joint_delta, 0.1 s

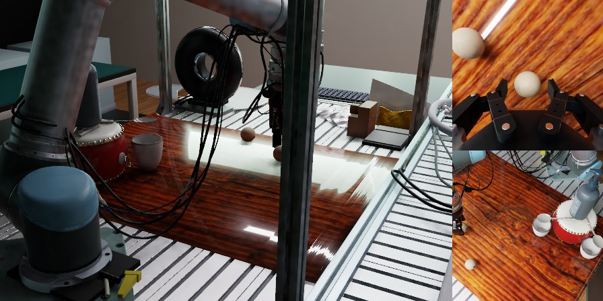R joints -20 -69 88 -110 -90 26, 620 -112 30, 0 0 -100, -71 -70 0, 65. Camera -516 -587 507, 81 45 -37, 49 -87 0

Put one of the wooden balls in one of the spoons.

R500502505495500499499
